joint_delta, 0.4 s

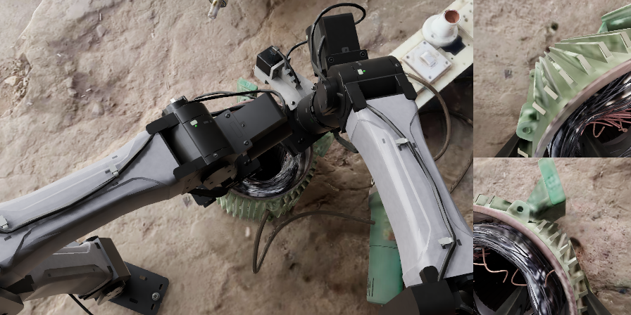R joints 32 107 96 -65 -14 -26, 320 27 146, 5 34 -94, 87 -48 -13, 53. L joints -37 77 66 -70 -6 -90, 214 95 142, 18 0 -98, 79 -59 15, 52. Camera 44 10 815, 28 11 -95, 35 -94 0

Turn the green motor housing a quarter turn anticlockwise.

R501508513489502489460 L490500500498494468461
